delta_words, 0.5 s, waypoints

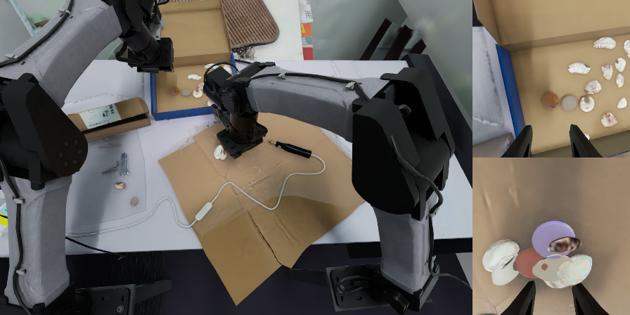R 27 546 279, -1 100 1, 82 0 57, 40. L -182 459 481, 9 92 39, 100 -8 -2, 40. Camera 564, 3 90 43, 100 -3 0

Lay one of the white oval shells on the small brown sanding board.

R left 2 down 4 away 4 cw 1 close 5 L right 0 tipaway 0 close 1
